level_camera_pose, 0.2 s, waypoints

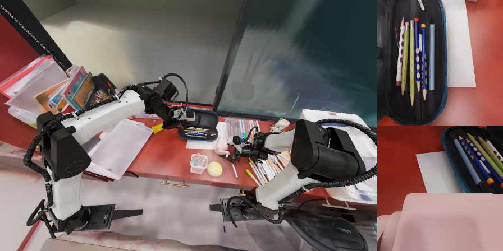R 198 600 255, -89 37 27, 29 -1 96, 75. L -17 498 322, 56 83 -2, -10 5 -99, 16. Camera 637, 3 83 55, 100 -4 0
R550650314411537527529499596075 L496625330556583498490505401016

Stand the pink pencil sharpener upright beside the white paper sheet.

R549651312410534528530501595062
